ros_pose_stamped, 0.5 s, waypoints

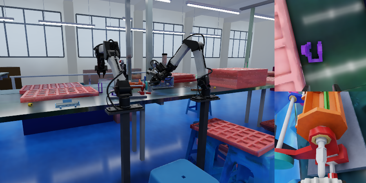R 300 -21 100, -2 91 -42, 80 -24 -55, 39. L 571 296 148, 49 -12 -87, -24 -97 0, 24. Camera -882 649 288, 89 -42 -18, -43 -90 0
right_pose: {position: {x: 0.3003, y: -0.0210, z: 0.1000}, orientation: {x: -0.750, y: -0.382, z: -0.235, w: 0.486}}
right_gripper: {position: 0.0387}
left_pose: {position: {x: 0.5709, y: 0.2959, z: 0.1481}, orientation: {x: 0.959, y: -0.117, z: 0.257, w: 0.031}}
left_gripper: {position: 0.0245}

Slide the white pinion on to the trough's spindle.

right_pose: {position: {x: 0.3044, y: -0.0117, z: 0.1013}, orientation: {x: -0.751, y: -0.379, z: -0.242, w: 0.483}}
right_gripper: {position: 0.0000}
left_pose: {position: {x: 0.5707, y: 0.2962, z: 0.1480}, orientation: {x: 0.959, y: -0.117, z: 0.256, w: 0.031}}
left_gripper: {position: 0.0252}
